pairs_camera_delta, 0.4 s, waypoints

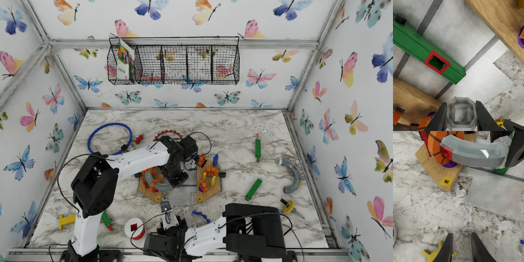R -100 331 823, -25 -17 95, 94 -27 20, 25. L -83 207 881, 0 63 78, 64 60 -48, 36. Camera 883, 0 -63 -78

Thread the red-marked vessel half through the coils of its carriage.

R: rotation rx=+0.0 ry=-0.1 rz=+0.1 grip=+1 | L: position x=-1 y=+2 z=+1 rotation rx=-0.2 ry=+1.0 rz=+1.3 grip=-3
